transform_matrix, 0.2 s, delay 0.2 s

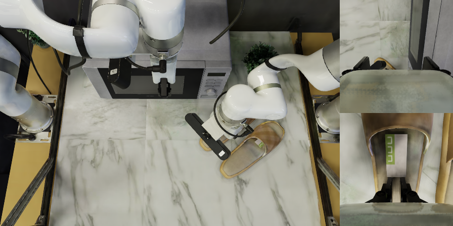R -57 -125 38, 0 0 -100, -76 -65 0, 10. L -1 65 327, 1 0 -100, 100 0 1, 88. Camera -321 50 972, 33 0 -94, 0 -100 0
right matrix: 0.651 -0.759 -0.002 -0.057 -0.759 -0.651 0.000 -0.125 -0.001 0.001 -1.000 0.038; gripper: 0.010
left matrix: 0.003 1.000 0.007 -0.001 1.000 -0.003 -0.001 0.065 -0.001 0.007 -1.000 0.327; gripper: 0.088

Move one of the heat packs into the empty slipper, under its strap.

right matrix: 0.649 -0.761 -0.002 -0.028 -0.761 -0.649 -0.001 -0.160 -0.001 0.002 -1.000 0.038
left matrix: 0.003 1.000 0.008 -0.001 1.000 -0.003 -0.002 0.065 -0.002 0.008 -1.000 0.328
